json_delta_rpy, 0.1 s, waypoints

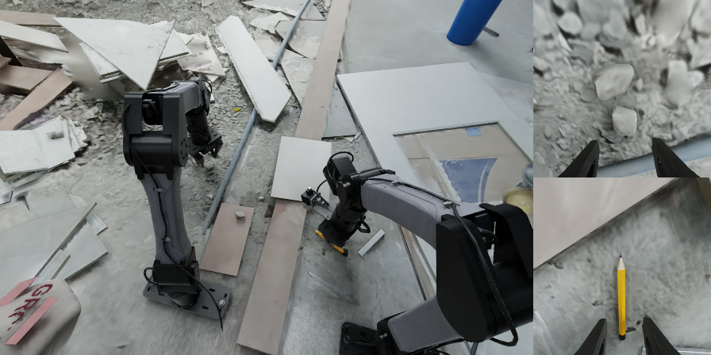R 220 -80 29, 3 7 -100, 87 -48 0, 35. L 378 331 26, -2 -1 -100, 88 -47 -1, 50. Camera -128 -5 709, 57 16 -80, 27 -96 -1

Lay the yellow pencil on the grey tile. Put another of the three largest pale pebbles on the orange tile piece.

{"right": {"position": {"x": -1.9, "y": -0.6, "z": -10.0}, "rotation": {"roll": 0.6, "pitch": 0.2, "yaw": -0.7}, "grip": 0.37}, "left": {"position": {"x": 2.5, "y": 2.7, "z": -10.0}, "rotation": {"roll": 0.3, "pitch": 0.0, "yaw": -0.1}, "grip": 0.55}}
